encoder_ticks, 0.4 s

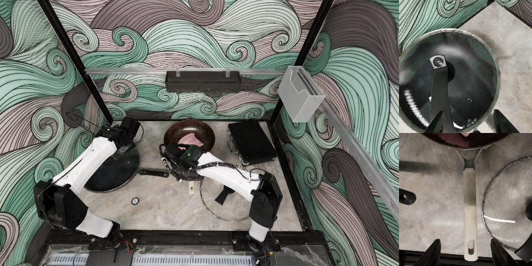R joints 57 100 91 -70 12 52, 225 -19 185, 29 5 -95, 6 -100 -4, 59. L joints -16 88 81 -66 -35 -59, 337 312 223, 39 49 -78, 77 -64 -2, 54. Camera -128 -71 880, 65 1 -76, 1 -100 -1
2700,3183,3089,1252,2179,2645,59,1870,3044,2968,1300,1655,1375,54

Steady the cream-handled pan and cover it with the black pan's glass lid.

2702,3185,3087,1237,2194,2614,60,1949,3027,2923,1285,1651,1301,55
